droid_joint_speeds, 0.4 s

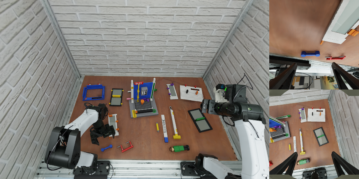R joints -8 61 78 -73 0 0, 247 -339 291, 55 -7 -83, -14 -99 -1, 88. L joints -10 82 45 -69 12 -33, 141 241 67, -29 -17 -94, 43 -90 3, 88. Camera -121 68 897, 62 0 -78, 1 -100 1

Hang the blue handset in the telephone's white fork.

[0.00, 0.00, 0.00, 0.00, 0.00, 0.00, 0.01, -0.03, 0.00, -0.08, 0.06, 0.01, 0.00, 0.00]
